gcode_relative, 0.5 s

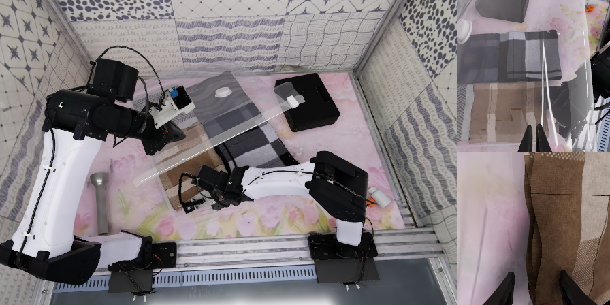R 190 97 26, 30 33 -89, 82 39 42, 44. L 225 147 332, 24 -60 -76, -92 -39 1, 3. Camera -106 44 842, 48 -2 -88, -5 -100 -1

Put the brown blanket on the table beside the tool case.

T1 G91 G1 X-0.3 Y-0.1 Z0.4 A0.0 B-0.2 C0.1 S43.9
T2 G91 G1 X0.0 Y0.0 Z0.0 A0.0 B0.0 C0.0 S0.0
